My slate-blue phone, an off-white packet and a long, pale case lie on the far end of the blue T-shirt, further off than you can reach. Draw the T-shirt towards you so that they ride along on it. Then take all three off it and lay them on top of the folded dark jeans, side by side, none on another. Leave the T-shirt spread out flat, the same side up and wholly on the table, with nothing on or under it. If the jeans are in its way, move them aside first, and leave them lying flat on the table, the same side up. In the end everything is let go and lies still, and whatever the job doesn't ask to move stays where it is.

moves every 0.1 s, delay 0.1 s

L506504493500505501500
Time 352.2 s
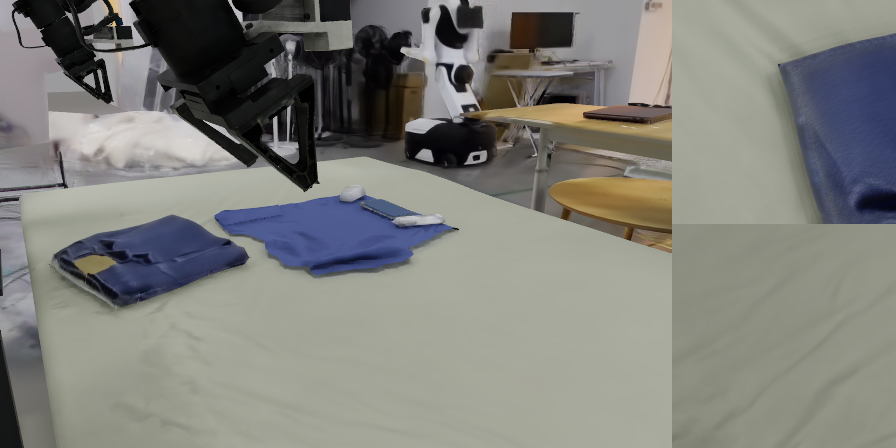C518 R489523360542587527553500415092 L389525530540589524550500414092

L513509486500510502500
L525518471501521505500
L534525462501529507500
L541531454502536509500
L545535451502539510500
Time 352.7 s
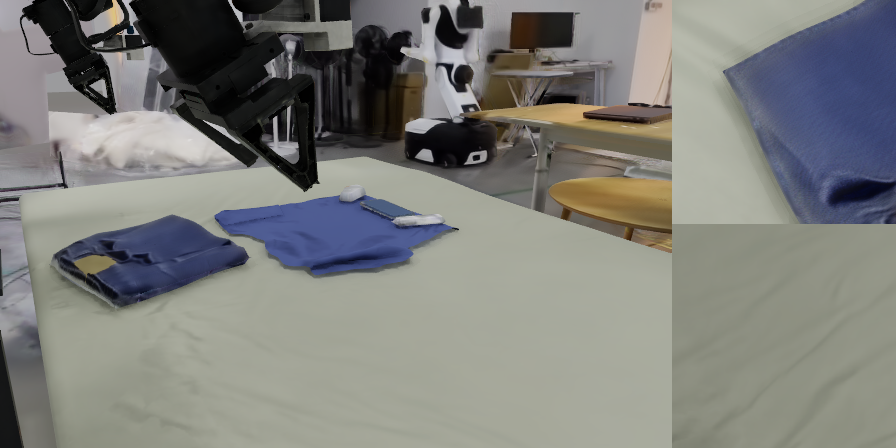C518 R489523360542587527553500415092 L399531517541591512523502403092

L546538449503541511500
L546537448503542510500
L546537448503542510500
L547535448502543509500
L547528451502541506500
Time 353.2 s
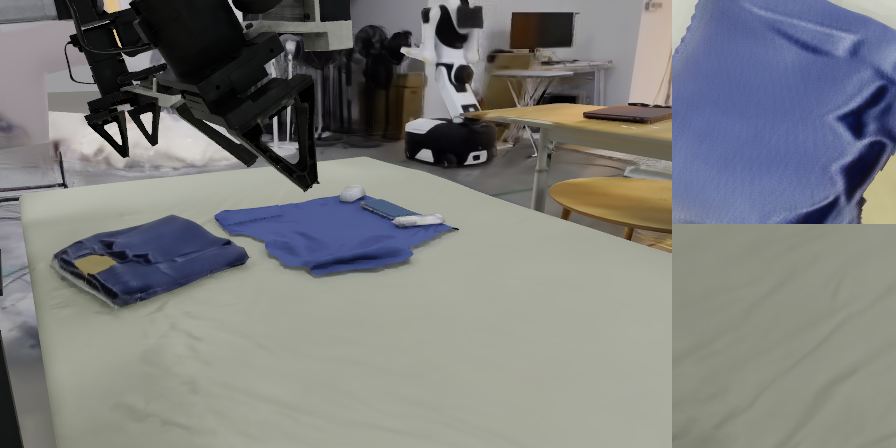C518 R489523360542587527553500415092 L416546497527596495472503404092

L544522453501539503500
L534514463500531501500
L525509472499524501500
L514503484499514500500
L509500490499508499500
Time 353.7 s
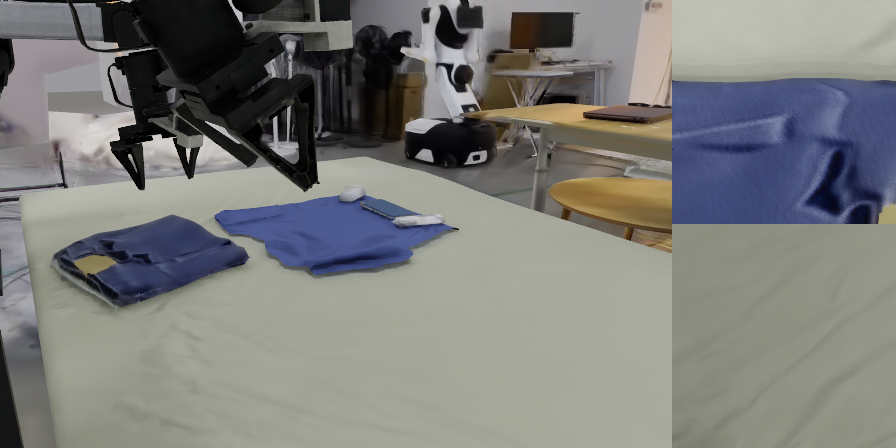C518 R489523360542587527553500415092 L430555482515598488436500423092

L505498494498505499500
L505498495498503499500
L504500495498503499500
L504500495
L503500496
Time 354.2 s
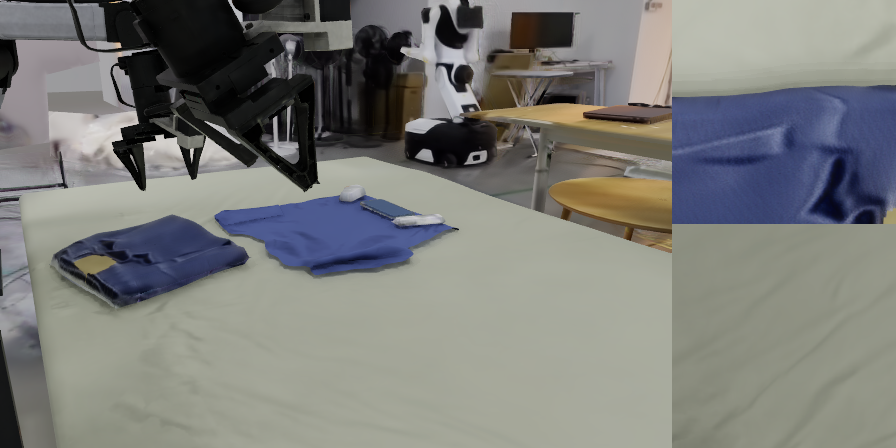C518 R489523360542587527553500415092 L431555482515598487433500426092

L503500496
L502500497
L501499499
hold
hold
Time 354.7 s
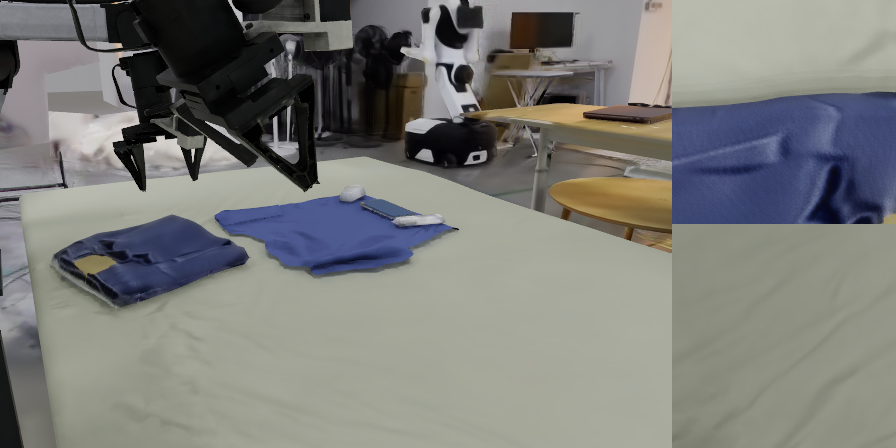C518 R489523360542587527553500415092 L432555480515598485432500427092

hold
L504508496502499501500
L508517492503499503500
L514535483507499507500
L518548480510498510500
L521557478512496511500
L521559480513495511500
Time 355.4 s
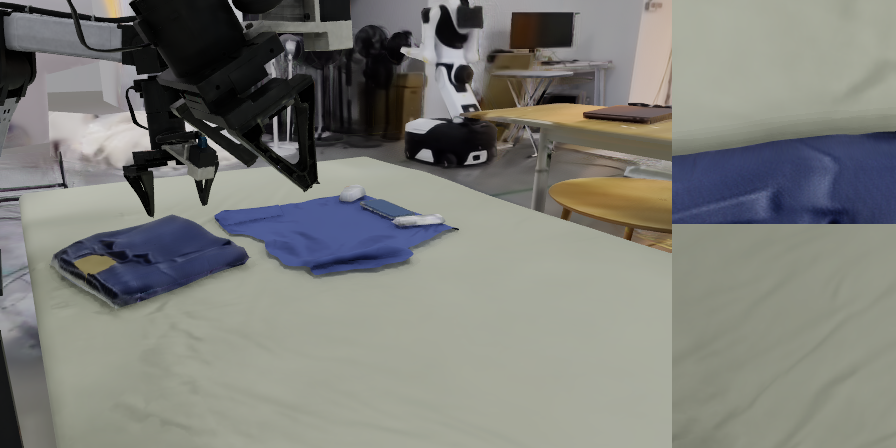C518 R489523360542587527553500415092 L437566472508599489428498430092

L515553490511494507500
L509548498509494504500
L501539506507495502500
L492539510505495503500
L486537511505496505500
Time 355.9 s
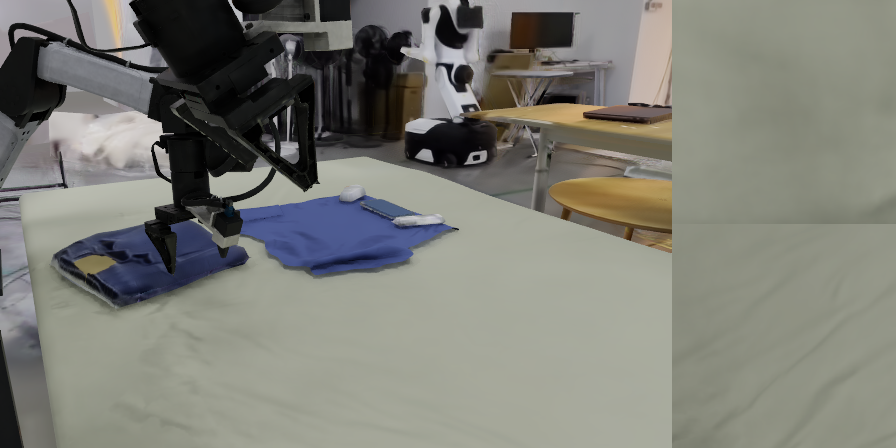C518 R489523360542587527553500415092 L445586466503600497430500429092

L483532512504497505500
L482522516504497504500
L479515519504497504500
L478505521503498502500
L479497525503499500500
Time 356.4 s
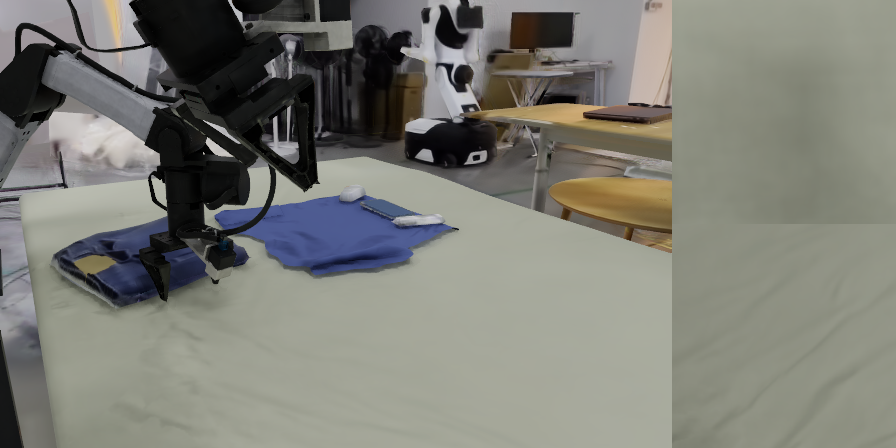C518 R489523360542587527553500415092 L439598467498600498430497429092

L478489530503501498500
L476489533503503498500
L473491535503505499500
L471494537503505500500
L470496537504506501500
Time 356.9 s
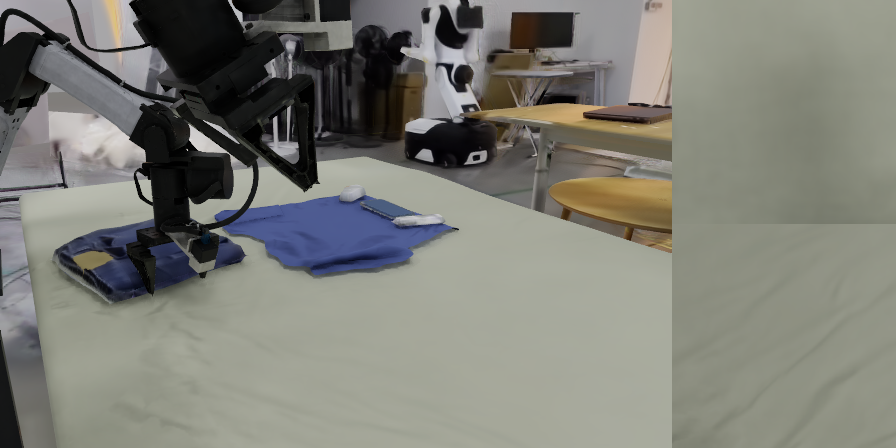C518 R489523360542587527553500415092 L432597474500600497428498431092

L469496536504507501500
L469496535504507501500
L469497536504507501500
L470499534504506501500
L470499532504506502500
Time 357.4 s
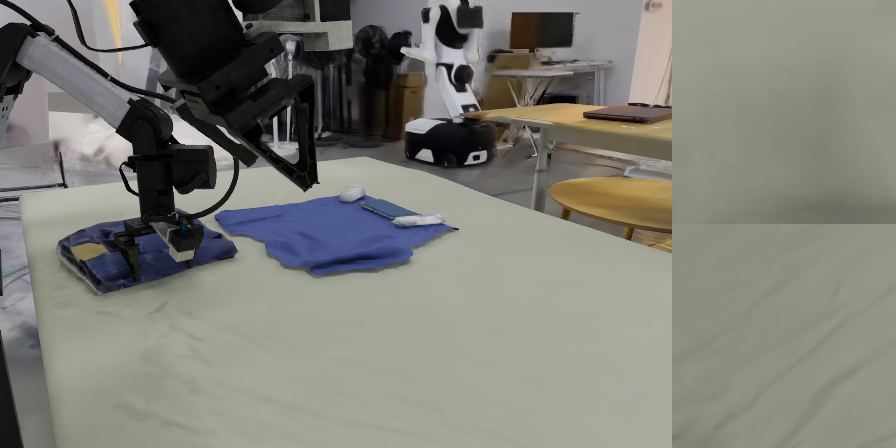C518 R489523360542587527553500415092 L424596484501600496422498437092

L479498522504504502500
L487498514504502501500
L490498510504500501500
L490498510504500501500
L490498510504500501500
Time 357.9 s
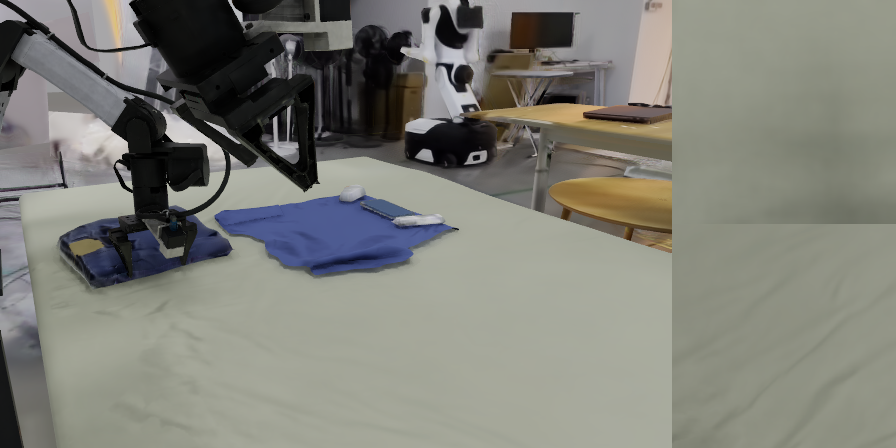C518 R489523360542587527553500415092 L421596487500600496420498441092

L490498510504499501500
L490498510504499501500
L490498510504499501500
L492498510504499501500
L494499508503499501500
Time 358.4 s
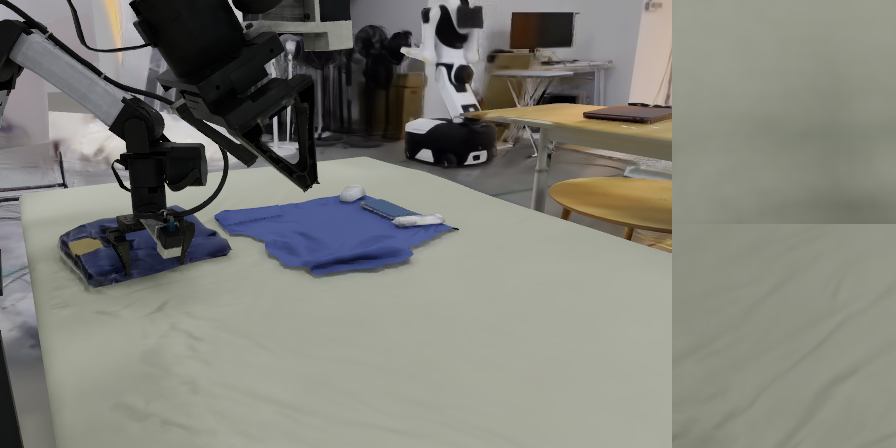C518 R489523360542587527553500415092 L419596488500600498419499441092

L497499507
L498499505
L499500503
hold
hold
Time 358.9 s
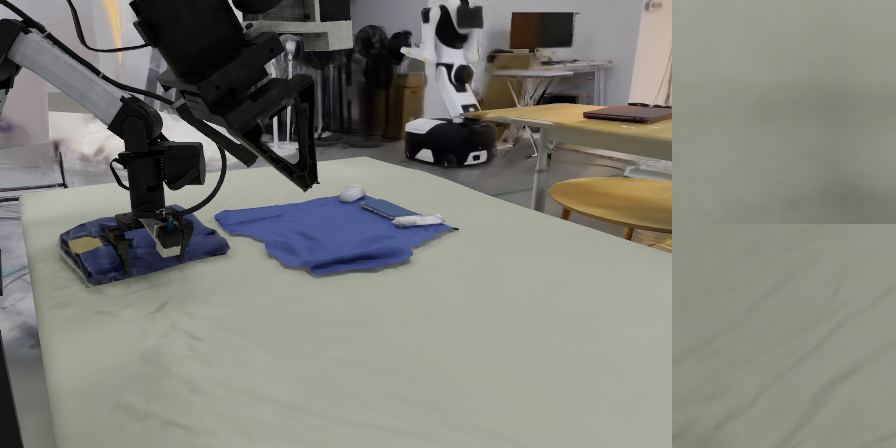C518 R489523360542587527553500415092 L419595490500600500420500441092

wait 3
L494500508
L487500516500502500500
L480500524500503500500
L478501528500505500500
L478501529500506500500
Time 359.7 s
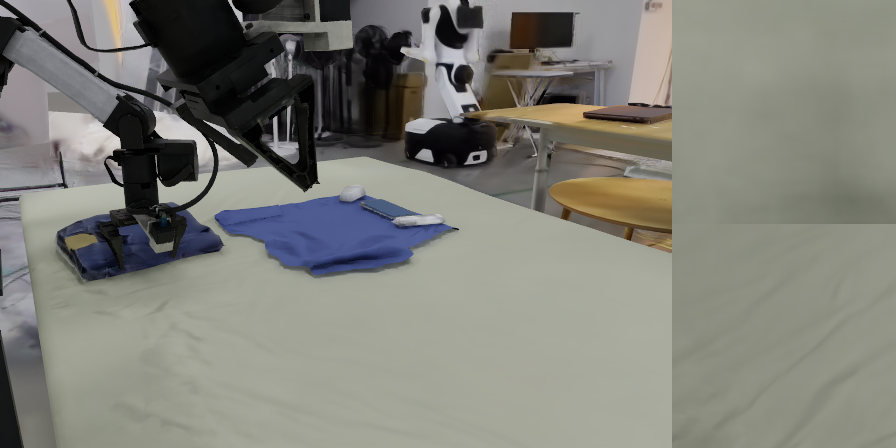C518 R489523360542587527553500415092 L413595496499600500420499441092

L478502530500507500500
L478502531500507499500
L478502532500506499500
L478502535500506500500
L480502536500505500500
